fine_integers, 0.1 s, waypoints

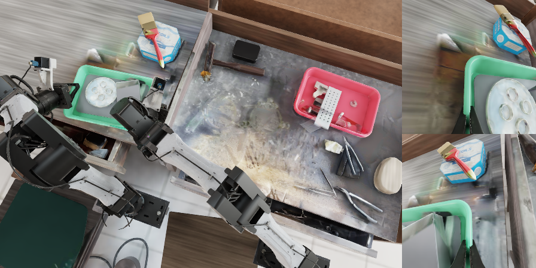R 310 300 86, 75 32 -58, 11 -92 -37, 5. L 269 534 90, 78 -14 -61, 12 -93 36, 5. Camera 29 39 892, 27 9 -96, 33 -94 0
31044,30044,8630,-24891,794,-11629,543,26881,53431,8956,25655,3846,12108,497

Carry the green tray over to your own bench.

31325,27498,9339,-24929,732,-11580,0,26608,50713,9656,25582,4105,12105,0
